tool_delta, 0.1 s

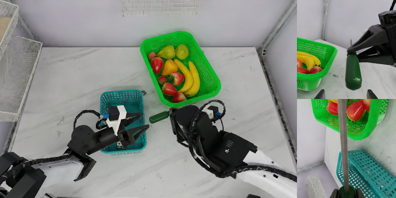R 83 593 270, -30 60 74, 23 80 -56, 20. L -15 603 245, 91 -5 41, 40 -20 -90, 45. Camera 799, 1 88 48, 100 -1 0

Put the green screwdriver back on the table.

R495508489497498485480 L507508491495502501501
